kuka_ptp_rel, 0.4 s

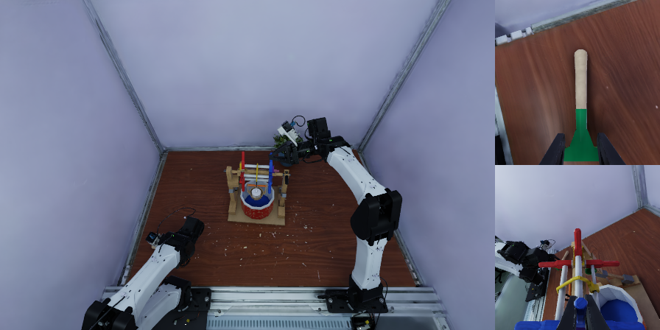R joints 16 117 114 -42 -72 -12, 411 -22 318, -6 97 -24, 86 -7 -51, 10. L joints -16 55 27 -58 -36 -85, 147 364 68, 21 54 -82, 94 -34 2, 34. Camera -104 50 895, 64 3 -77, 1 -100 -3

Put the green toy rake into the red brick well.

R: GRIP(0.0)
L: PTP_REL {A1 5.01, A2 0.37, A3 -3.76, A4 8.33, A5 1.28, A6 6.49}
L: GRIP(33.9)
